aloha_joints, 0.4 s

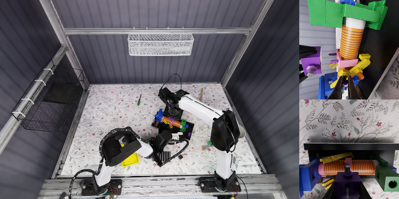R joints 36 114 98 -67 14 60, 356 -93 116, 24 -12 -96, -42 -91 1, 34. L joints -60 114 47 44 -35 68, 316 -59 65, 87 -37 -33, -35 1 -94, 10. Camera -123 62 872, 63 -1 -78, -2 -100 0
[-1.055, 1.997, 0.815, 0.771, -0.609, 1.191, 0.10, 0.627, 1.983, 1.712, -1.163, 0.242, 1.039, 0.36]

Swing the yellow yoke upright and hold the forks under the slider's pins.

[-1.102, 2.019, 0.860, 0.748, -0.589, 1.347, 0.06, 0.627, 1.983, 1.712, -1.163, 0.242, 1.039, 0.00]
